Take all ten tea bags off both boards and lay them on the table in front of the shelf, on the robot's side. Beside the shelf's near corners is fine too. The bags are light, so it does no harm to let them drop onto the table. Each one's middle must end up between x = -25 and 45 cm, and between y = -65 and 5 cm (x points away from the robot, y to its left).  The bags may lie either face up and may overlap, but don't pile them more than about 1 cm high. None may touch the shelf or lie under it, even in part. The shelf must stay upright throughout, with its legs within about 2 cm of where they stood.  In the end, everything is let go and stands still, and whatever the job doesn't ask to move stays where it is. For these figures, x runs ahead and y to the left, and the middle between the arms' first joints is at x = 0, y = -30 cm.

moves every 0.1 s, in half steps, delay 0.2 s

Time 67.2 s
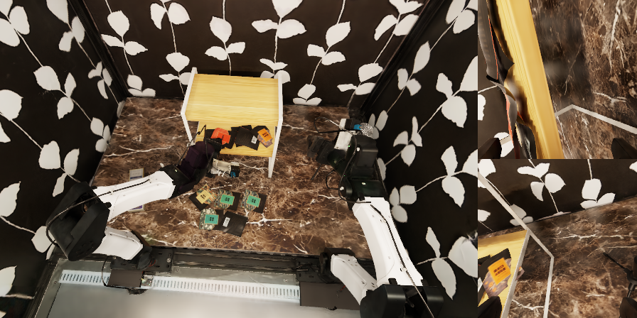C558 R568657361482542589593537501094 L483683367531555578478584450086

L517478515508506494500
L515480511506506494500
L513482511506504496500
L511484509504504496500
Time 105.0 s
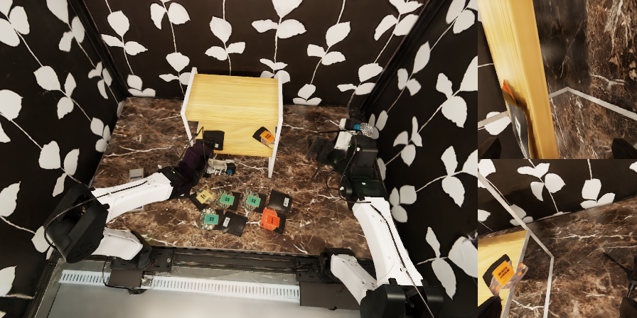C558 R568657361482542589593537501094 L476684368520554582485584448087

L511478515508498496500
L511478515508498496500
L509478515506498496500
L509478515506498496500
L509480515506498496500
L509480515506498496500
L509480513506498496500
L509480513506498496500
L509480513506498496500
L509480513506498496500
L509480513506498496500
L509482513506498496500
L507488510
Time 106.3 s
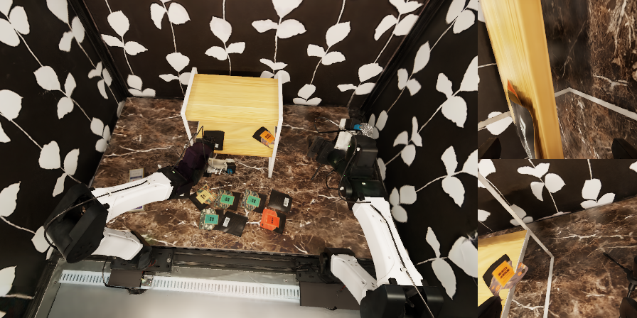C558 R568657361482542589593537501094 L477683368521553582485585449087

L502494506
L500496502
L502496502
hold
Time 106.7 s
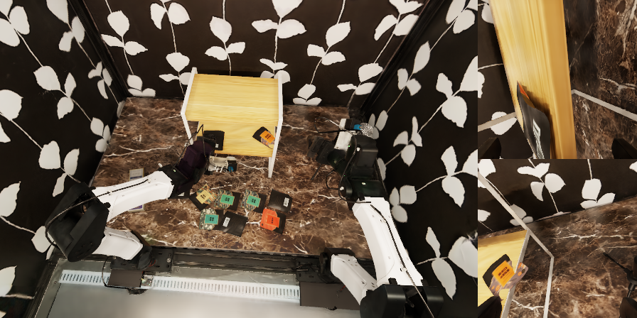C558 R568657361482542589593537501094 L478682369521552583486586450087

hold
L502504504
L502512504
L502524506502498500488
L500536506500498500488
L498546504500500500486
L494552500498500502492
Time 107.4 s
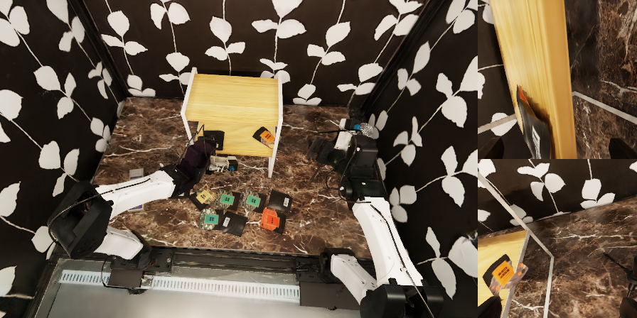C558 R568657361482542589593537501094 L479683370522551583487586451079

L494540498500498502493
L494530494
L493528480496500504491
L492526466494500504493
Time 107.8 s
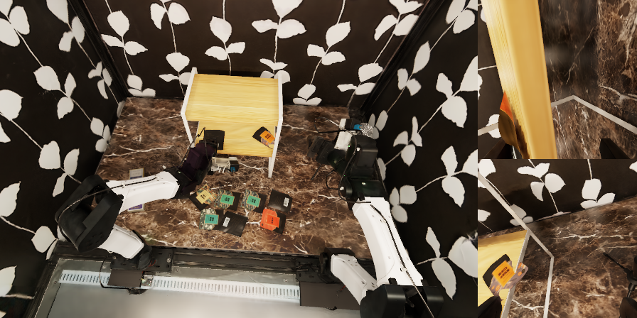C558 R568657361482542589593537501094 L479686372522549584489587452067

L491524454492500506488
L489522445490500509491
L488520441489498509488
L485520443489498509493
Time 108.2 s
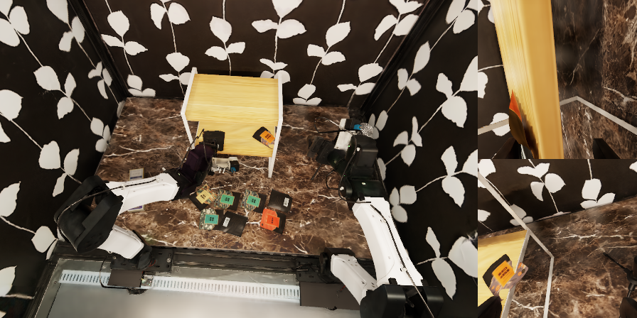C558 R568657361482542589593537501094 L480685371523546586490589455054

L481512451490496507493
L479506457490496507500
L480496467492494506492
L482488473494494506494
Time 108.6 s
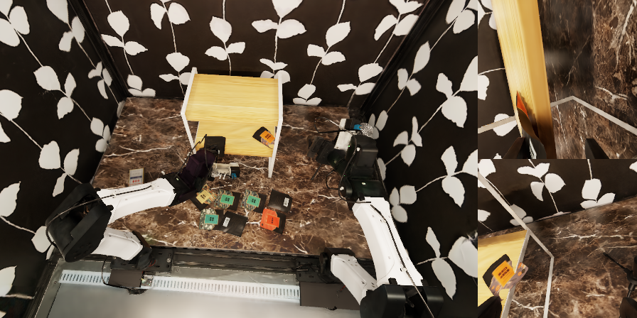C558 R568657361482542589593537501094 L481683365524548584488588453043

L487480483500494504483
L489474489504496502485
L492470494506496500479
L494470494508496500486
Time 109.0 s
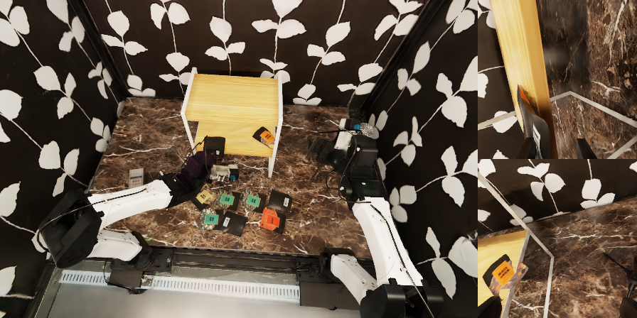C558 R568657361482542589593537501094 L479681362522549584487587452027

L496464496512498497484
L496470492516498499490
L494482474516500501495
L495504454512502507500
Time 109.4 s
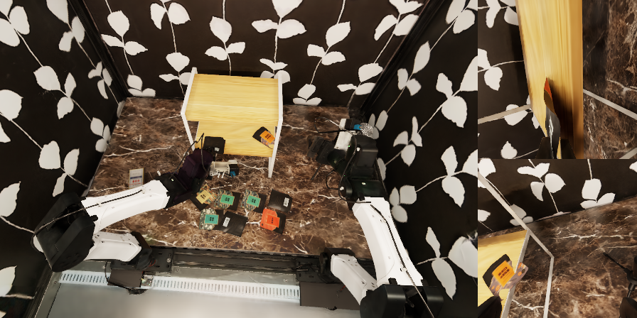C558 R568657361482542589593537501094 L479674363522542588493591459004

L496496430512500503500
L495488414510498501500
L492492406506494502498
L486504405500490502498
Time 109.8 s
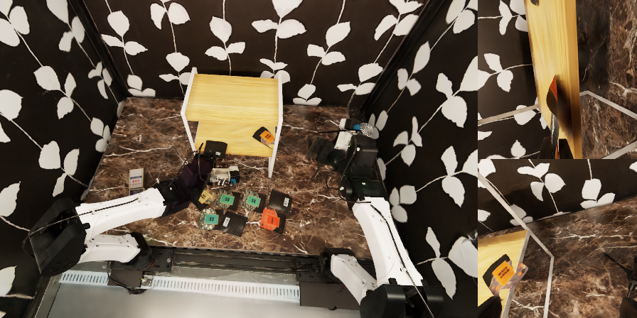C558 R568657361482542589593537501094 L481673356526537589490593464002

L493550418485486509498
L504590430475486514498
L516622441465486516498
L531630446459486514498
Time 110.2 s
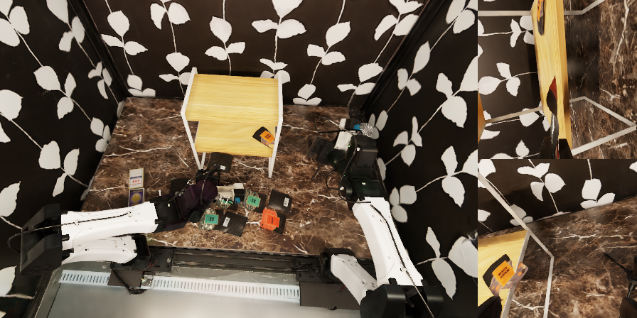C558 R568657361482542589593537501094 L486672341529537588490593464002

L535624450461486510498
L537620450460488508498
L522610461470490504498
L508602471480492501498
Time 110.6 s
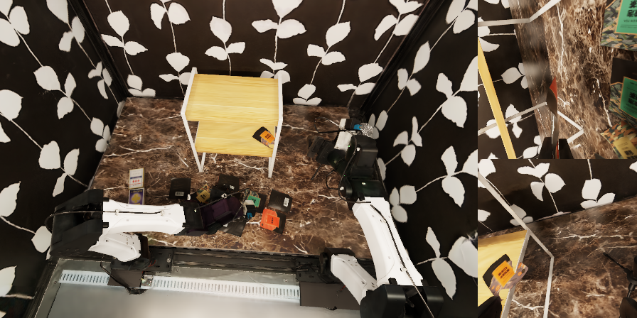C558 R568657361482542589593537501094 L495695332521558579482581445002

L495578482488494499498
L495560488494496496498
L491538487498498496533
L491524487500498498533
